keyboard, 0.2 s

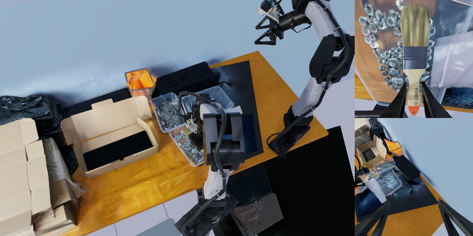R 319 718 900, -77 62 17, 23 3 97, 91. L 97 971 534, -1 100 -2, 82 2 57, 27. Camera 999, 0 82 57, 100 0 0

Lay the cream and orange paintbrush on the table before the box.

L> r2 x27
